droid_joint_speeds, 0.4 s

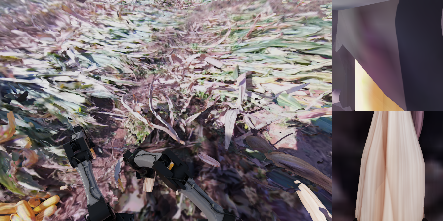R joints 59 149 110 -57 13 59, 261 113 81, 12 -21 -97, -1 -98 21, 54. L joints 37 170 136 -42 -4 -17, 448 604 7, 14 19 -97, 81 -59 0, 51. Camera -113 -19 1023, 70 5 -71, 6 -100 -1

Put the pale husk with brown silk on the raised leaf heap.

[0.00, -0.33, -0.13, -0.08, 0.00, 0.00, 0.46, -0.06, -0.60, -0.68, 0.10, 0.06, 0.27, 0.50]
